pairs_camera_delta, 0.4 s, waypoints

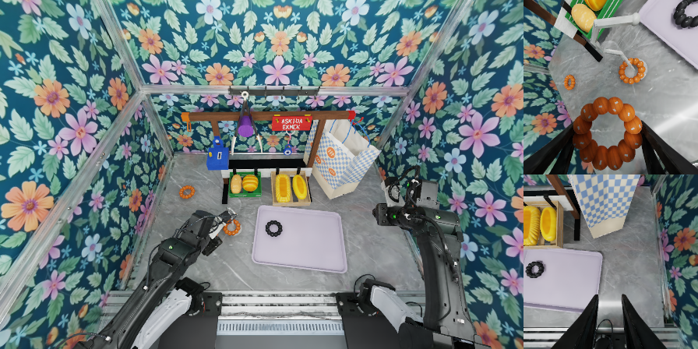R 400 129 730, -1 8 100, 100 1 1, 33. L -193 203 780, 0 -1 100, 65 76 1, 75. Camera 901, 1 -63 -78

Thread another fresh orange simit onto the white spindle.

R: position x=-1 y=+1 z=+0 rotation rx=+0.2 ry=+0.2 rz=-0.2 grip=-1 | L: position x=+24 y=-37 z=-13 rotation rx=+8.2 ry=-9.0 rz=+6.9 grip=-5
